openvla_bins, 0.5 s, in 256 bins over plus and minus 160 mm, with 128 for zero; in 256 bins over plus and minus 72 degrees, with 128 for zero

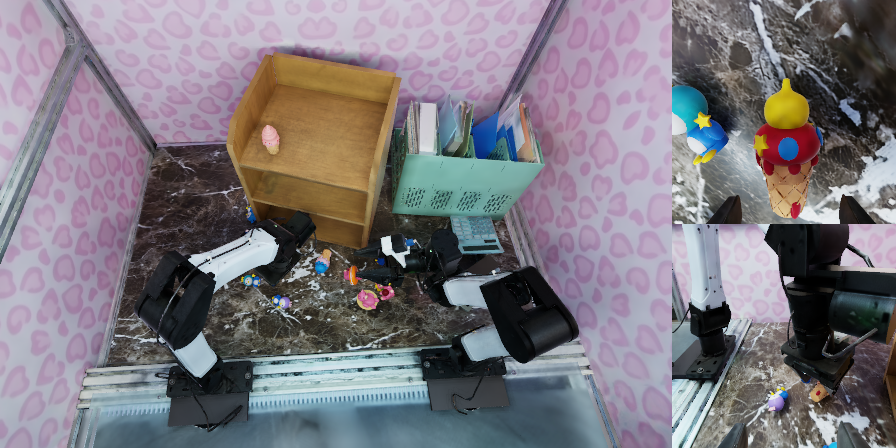R 57 91 839, -100 6 -2, -6 -88 48, 47. L -159 122 985, -19 33 92, 63 -68 38, 53. Camera 972, -1 -47 -88

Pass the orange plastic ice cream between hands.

128 128 128 128 128 128 133 127 137 136 125 128 128 143
